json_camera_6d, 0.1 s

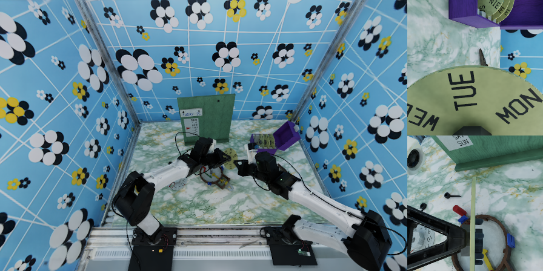R 158 131 796, -56 -18 81, 82 7 58, 2. L 116 117 825, 83 6 56, 49 -56 -66, 25. Camera 893, -2 -64 -77
{"right": {"position": [0.158, 0.131, 0.796], "rotation": [0.158, -0.981, -0.112, 0.815, 0.066, 0.575], "gripper": 0.002}, "left": {"position": [0.116, 0.117, 0.825], "rotation": [-0.276, -0.825, 0.494, 0.492, -0.563, -0.664], "gripper": 0.025}}

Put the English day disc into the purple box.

{"right": {"position": [0.158, 0.131, 0.797], "rotation": [0.157, -0.981, -0.110, 0.815, 0.066, 0.576], "gripper": 0.000}, "left": {"position": [0.115, 0.117, 0.825], "rotation": [-0.278, -0.824, 0.494, 0.493, -0.563, -0.663], "gripper": 0.044}}
